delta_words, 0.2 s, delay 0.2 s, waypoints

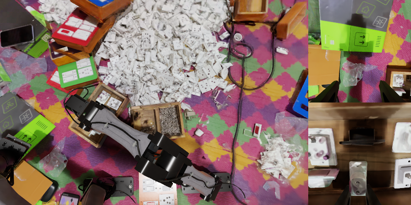R -216 730 112, -16 98 10, 53 0 85, 24. L -440 568 -17, -36 91 19, 47 0 88, 65. Camera 769, 0 97 25, 100 0 0

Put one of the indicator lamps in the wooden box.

R left 3 down 15 near 2 ccw 1 close 24 L right 0 tipaway 0 close 1
